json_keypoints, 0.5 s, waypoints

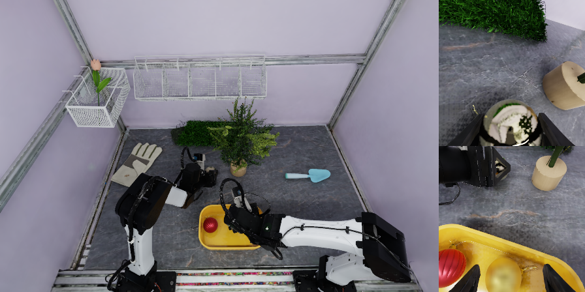R 220 -16 100, 70 23 -68, 31 -95 1, 69. L 432 90 30, 75 -44 -48, -28 -88 38, 56. Camera -121 46 879, 64 0 -77, -1 -100 -1
{"right": {"points": [135.5, -42.9, 181.3, 205.7, 26.7, 99.8, 233.6, -58.1, 100.3]}, "left": {"points": [341.3, 143.4, 88.5, 421.0, 56.3, 44.8, 442.4, 123.8, 16.0]}}

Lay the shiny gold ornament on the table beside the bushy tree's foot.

{"right": {"points": [135.3, -43.4, 180.4, 205.2, 26.7, 98.7, 233.5, -59.5, 99.4]}, "left": {"points": [356.7, 139.4, 77.4, 438.0, 52.9, 38.0, 459.5, 114.6, 10.6]}}
